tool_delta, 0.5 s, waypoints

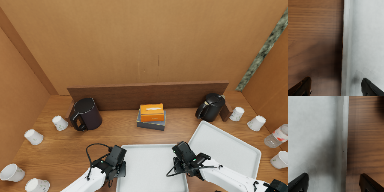R 186 787 245, 0 94 33, 100 -1 3, 54. L -156 790 224, -2 95 31, 100 1 3, 53. Camera 820, -1 73 69, 100 2 0

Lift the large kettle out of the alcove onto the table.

R523506449499499501501 L549488452508518489501
